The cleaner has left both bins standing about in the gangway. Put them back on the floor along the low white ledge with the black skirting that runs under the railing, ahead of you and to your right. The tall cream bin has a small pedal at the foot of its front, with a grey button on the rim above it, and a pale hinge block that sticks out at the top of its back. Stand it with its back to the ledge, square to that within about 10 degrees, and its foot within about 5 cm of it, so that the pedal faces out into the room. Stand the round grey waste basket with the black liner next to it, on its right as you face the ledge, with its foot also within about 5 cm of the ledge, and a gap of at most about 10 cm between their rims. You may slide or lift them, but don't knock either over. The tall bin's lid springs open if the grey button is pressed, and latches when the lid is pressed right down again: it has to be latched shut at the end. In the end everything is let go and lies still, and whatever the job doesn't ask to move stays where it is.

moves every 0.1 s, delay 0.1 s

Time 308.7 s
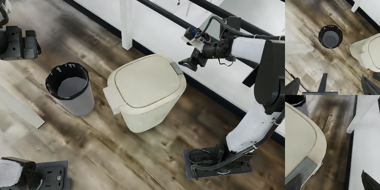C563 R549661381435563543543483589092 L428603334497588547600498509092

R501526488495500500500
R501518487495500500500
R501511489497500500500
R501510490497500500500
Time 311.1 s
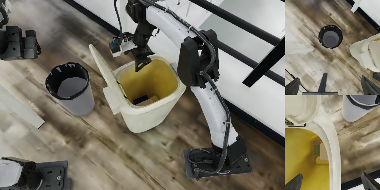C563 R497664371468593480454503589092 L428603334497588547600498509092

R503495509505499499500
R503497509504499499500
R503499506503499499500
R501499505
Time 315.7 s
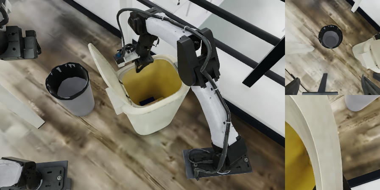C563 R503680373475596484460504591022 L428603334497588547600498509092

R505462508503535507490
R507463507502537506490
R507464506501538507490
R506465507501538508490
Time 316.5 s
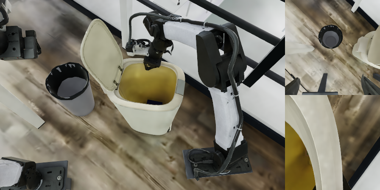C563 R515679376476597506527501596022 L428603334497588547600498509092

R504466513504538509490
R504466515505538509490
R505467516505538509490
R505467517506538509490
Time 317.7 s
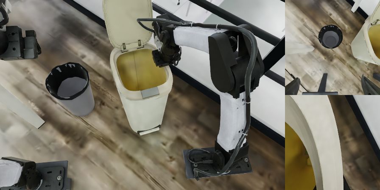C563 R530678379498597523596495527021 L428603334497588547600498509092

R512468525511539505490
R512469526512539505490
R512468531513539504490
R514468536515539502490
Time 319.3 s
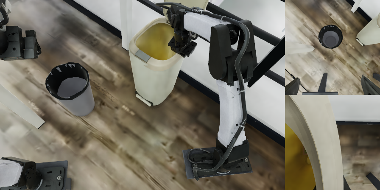C563 R552679394523596518578493438021 L428603334497588547600498509092

R492503516507500501490
R492502514506500501490
R492500512506500501490
R492500512506500501490
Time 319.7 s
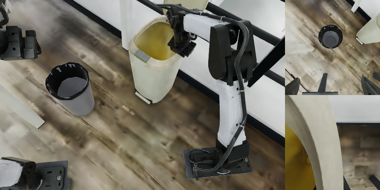C563 R552679395522595520578495438021 L428603334497588547600498509092

R492500512505500501490
R492499512505500501490
R494499511505500501490
R495499510504500500490
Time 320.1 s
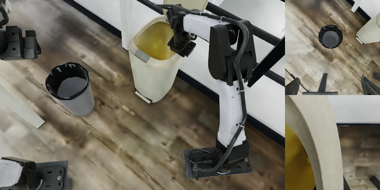C563 R552680396522595521578495438021 L428603334497588547600498509092

R495498507503500500490
R495498506
R496498505
R496498505
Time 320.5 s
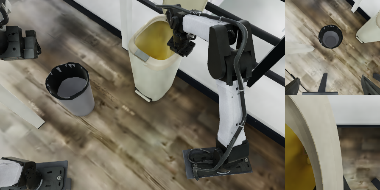C563 R552680397523595523578496438021 L428603334497588547600498509092

R497498505
R497498505
R498498504
R498498503
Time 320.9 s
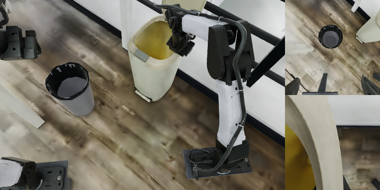C563 R551680397523594523578496438021 L428603334497588547600498509092

R498498502
R498498502
R498498502
R499498502
R499498501
R499498501
R499498501
R499498501
R499498501
R499498501
R499498501
R500497500501501501526
R500497499501501501526
R501487494499500500521
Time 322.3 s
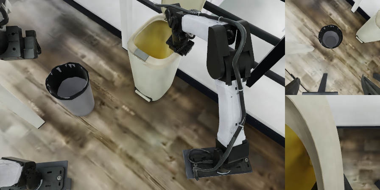C563 R549678402519594530576505435045 L428603334497588547600498509092

R507483479493497495500
R506463476493495494500
R504444476495493494500
R509441480503486494500
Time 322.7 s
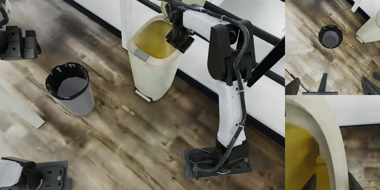C563 R549670400519594527574504433047 L428603334497588547600498509092

R515448483509479494500
R530468477510471490500
R541493469506466485500
R549508467505463481500
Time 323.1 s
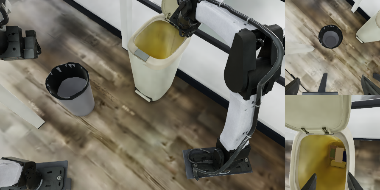C563 R548644404506580559584528453047 L428603334497588547600498509092

R549513467505462480500
R544511470507460480500
R539511475508460481500
R536513487509459482500
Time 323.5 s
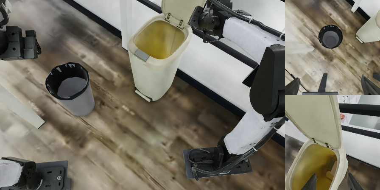C563 R561636404495564577594529482047 L428603334497588547600498509092

R532516497510459483500
R529516513511459485500
R526519528511459486500
R524519541512459488500
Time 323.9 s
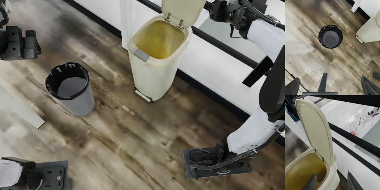C563 R576625413472543586596517523047 L428603334497588547600498509092

R524513544515460489500
R518515532512467491500
R512520520508473492500
R504529504502482494500
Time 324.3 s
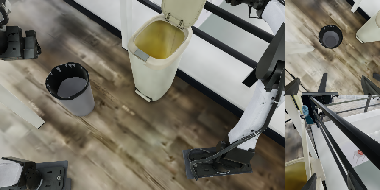C563 R584618430448528581584504554047 L428603334497588547600498509092

R502534496498489495500
R504539492494495496500
R508541493493498496500
R509544494492499496500
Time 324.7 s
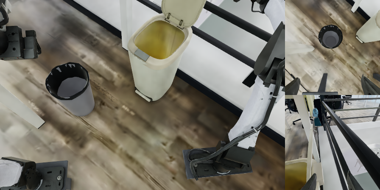C563 R582615431441524577579499561047 L428603334497588547600498509092

R510545495491500496500
R509541496492500497500
R506531497495500497500
R503519497497500497500
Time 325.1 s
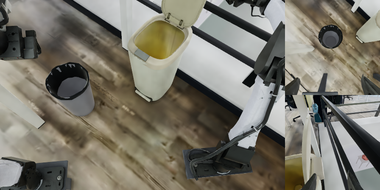C563 R584622430441529575579502561047 L428603334497588547600498509092

R500510497
R500504499
R501502500
hold
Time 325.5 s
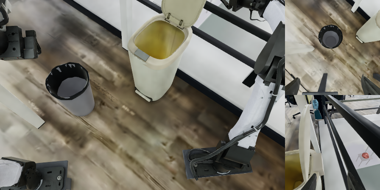C563 R584626429441532574579501562047 L428603334497588547600498509092

hold
hold
hold
hold
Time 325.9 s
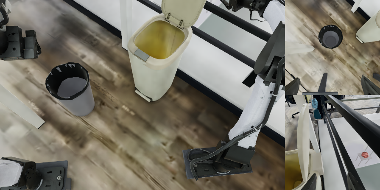C563 R584627429442532575579501561047 L428603334497588547600498509092

R491498506500500501460
R483498512501500501460
R474498521501500501476
R464497528
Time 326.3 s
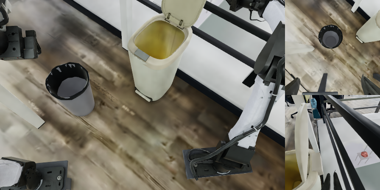C563 R584627430443533575580501560002 L428603334497588547600498509092

R458494531
R458490531502499501500
R463486515
R466485500
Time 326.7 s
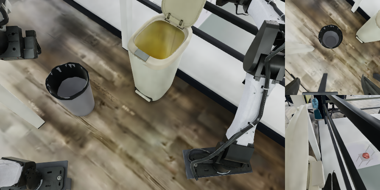C563 R570628439441533574578501562000 L428603334497588547600498509092

R468483485500501501500
R468476474
R464463465503500499500
R457458460504499498500
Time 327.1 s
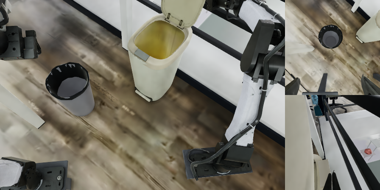C563 R565633434443537573580505560000 L428603334497588547600498509092

R451465455502498496500
R450474453500498495500
R450486453497498495500
R451495452496498494500
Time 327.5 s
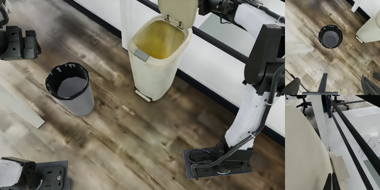C563 R553629421445543572580502560000 L428603334497588547600498509092

R453505454495498493500
R456512456494499493500
R460520461493499493500
R463526465492500493500
